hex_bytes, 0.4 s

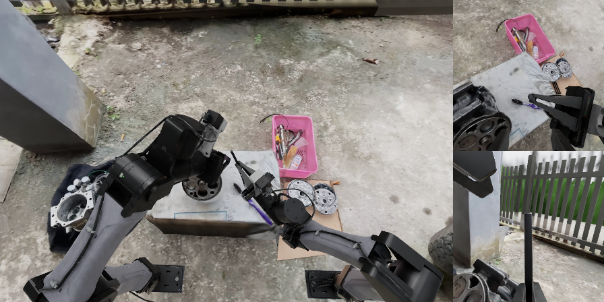R 28 598 253, -63 -23 74, 77 -14 62, 7. L -26 507 237, 51 72 46, 81 -22 -55, 40. Camera 1106, -2 89 45, 100 2 0

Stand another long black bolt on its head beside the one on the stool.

8058048098048067F8FFF7F87FE80580B7EC7FA8F9
